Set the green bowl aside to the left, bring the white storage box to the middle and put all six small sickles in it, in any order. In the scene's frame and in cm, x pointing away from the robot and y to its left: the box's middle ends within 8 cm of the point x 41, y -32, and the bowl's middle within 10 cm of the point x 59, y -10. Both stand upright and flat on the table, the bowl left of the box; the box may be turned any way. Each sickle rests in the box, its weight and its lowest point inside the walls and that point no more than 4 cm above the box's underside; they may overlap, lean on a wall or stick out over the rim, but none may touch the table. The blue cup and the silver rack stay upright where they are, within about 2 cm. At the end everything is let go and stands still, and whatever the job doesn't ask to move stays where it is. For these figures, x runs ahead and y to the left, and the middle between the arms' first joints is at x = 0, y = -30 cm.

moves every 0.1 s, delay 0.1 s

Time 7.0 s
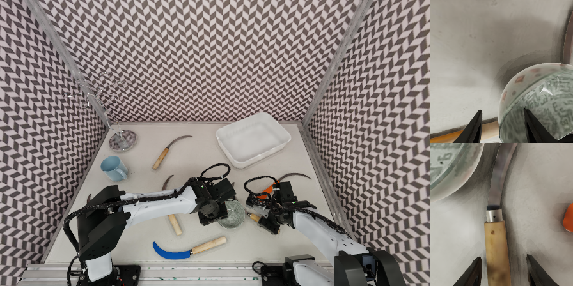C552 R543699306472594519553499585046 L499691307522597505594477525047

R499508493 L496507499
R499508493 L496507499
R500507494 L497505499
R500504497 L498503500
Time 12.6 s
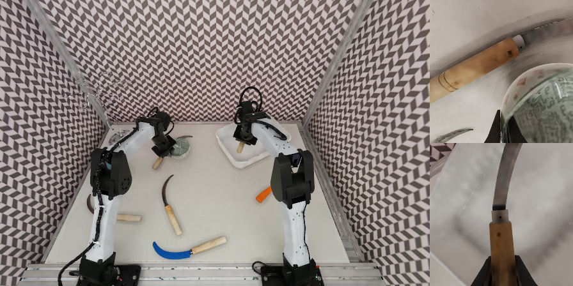C552 R531675392501591541591516462023 L441693383513598512570483569007

R503485521507507499490 L498498513504500496494
R503485520507507499490 L499500513503500497494
R503485520507506499490 L498501513503499497494
R503486517507505498490 L499502512503500497494
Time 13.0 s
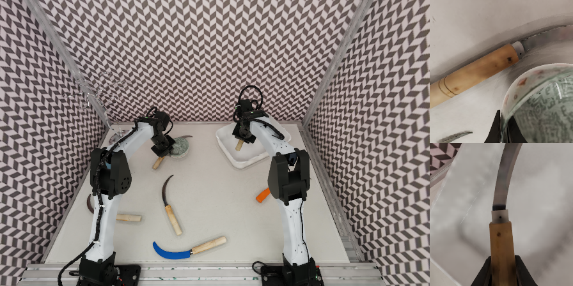C552 R530674395502591542589518458023 L441693385513598513570481569007

R504486514506504498490 L499501509502500497494
R504485513506504498490 L499501508502500497494
R504485513506503498490 L499501507502500497494
R504485512507503498490 L499501507
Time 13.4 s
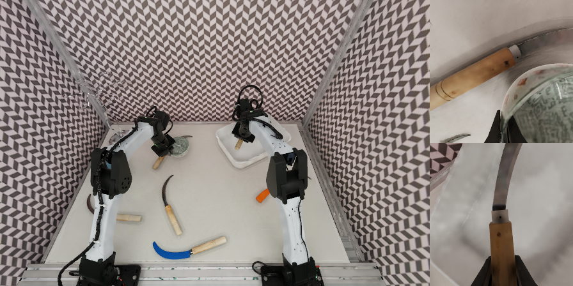C552 R530675396502591542588518457023 L440693385514598514570481569007

R505485511507502497490 L499501507
R504486511506502498490 L500501505
R502487510506501499490 L500500504
R501490508505501500490 L501500502
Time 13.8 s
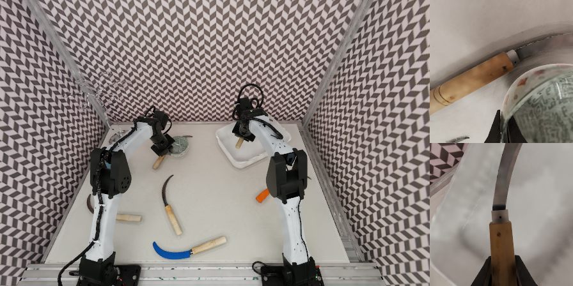C552 R531672397505589545588517456023 L440693386515598515569478569007

R500498503
hold
hold
hold
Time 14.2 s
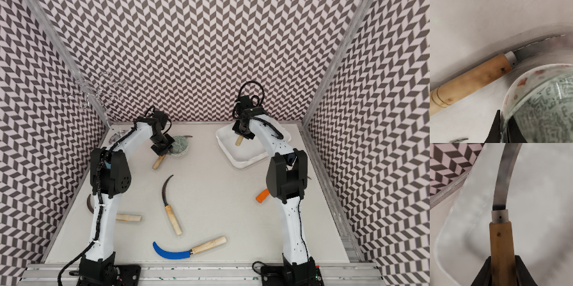C552 R531671399505588548588519456023 L440693387516597515569478569007

R500501498
R500501498
hold
R500498499
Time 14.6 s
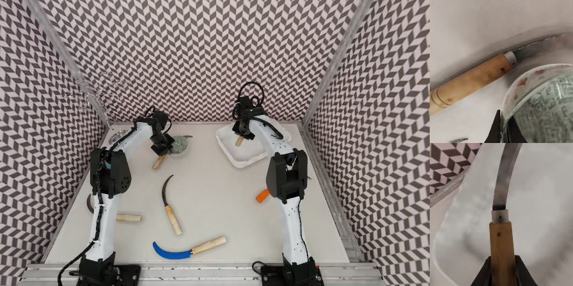C552 R532672399506588547588518455023 L440693387516597516569478569007

R499498500
R500497500
R500497500
R500497500
R500497500
R500497500
R499497500
R499497500
R500497500
R500509500499500500490
R499522500497500500490
R499536499496500499490
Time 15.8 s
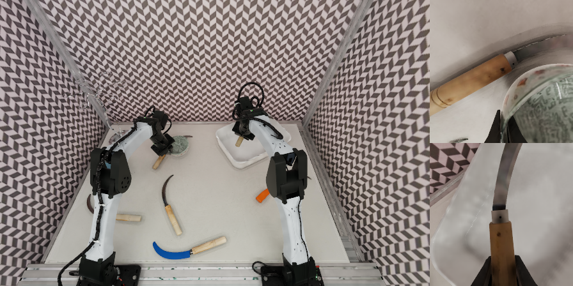C552 R532673399506588547588518455023 L440693387516597516569478569007

R500545500494500499490
R500549500494500499490
R499542502495500499490
R499543500494500499490
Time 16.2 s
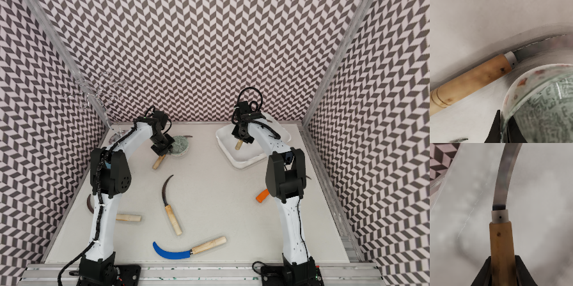C552 R532679398506589545588517455023 L440693387516597516569478569007

R500541500494500499490
R500540499494500499490
R500539498494500499490
R500538497494500499490
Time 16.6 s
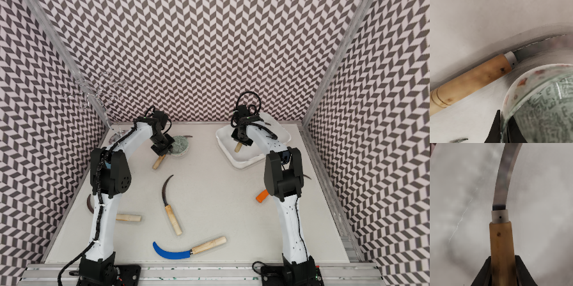C552 R531686399506590543588515455023 L440693387516597516569478569007

R500536496494500499490
R500534496494500499490
R500534496494500499490
R501534496494500499490
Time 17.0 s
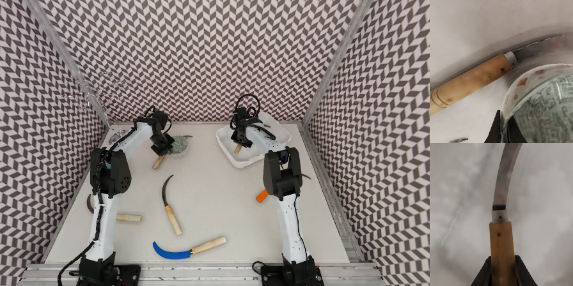C552 R531689399507590542588515454023 L440693387516597516569478569007

R501532496494500499490
R501529495495500499490
R501527495495500499490
R501525495495500499490
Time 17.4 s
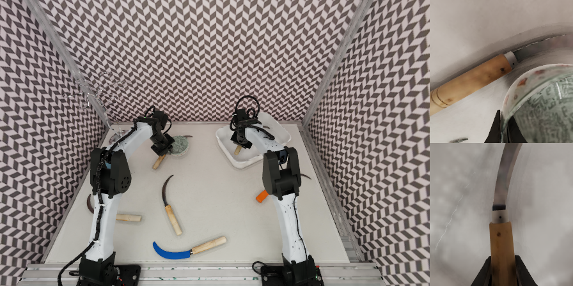C552 R531691399507591541588514454023 L440693387516597516569478569007

R501523496495500500490
R500523496495500500490
R500520496496500500490
R500513497497500500490
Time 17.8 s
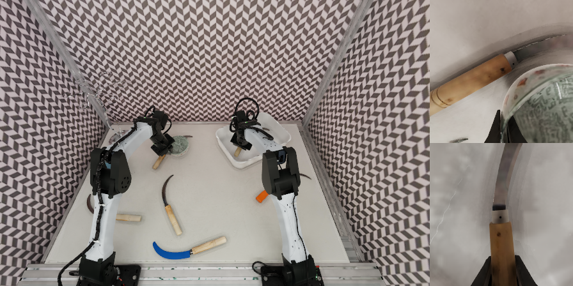C552 R532696398508592539588512454023 L440693387516597516569478569007

R500504499
hold
hold
hold
R500499500500500500514 L500500500500500500528
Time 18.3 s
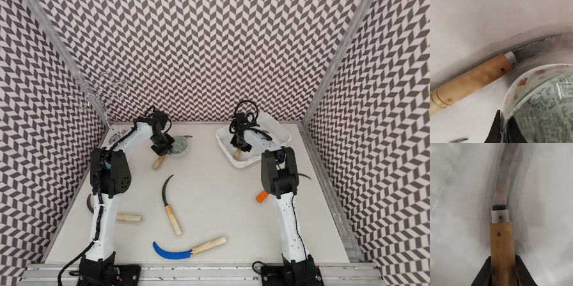C552 R531697398507592538588512454023 L440693387516597516569478569007

R500499500500500500511 L500500500500500500528
R501499500500500500510 L500500500500500500521
hold
hold
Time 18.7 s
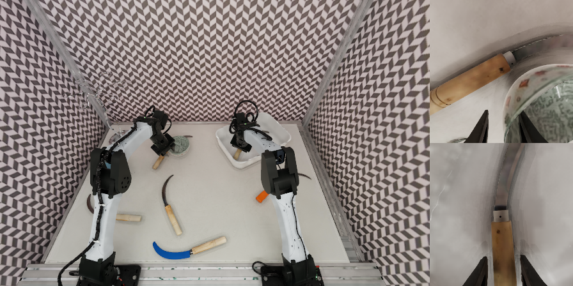C552 R531697398507592538588512454033 L440693387516597516569477569033

hold
R500491496
R499482492
R502472486499502501500 L497487497
R506461481498504503500 L495473495
R510458480498506505500 L490460493500501501500
R513461481498508507500 L484451491500503501500
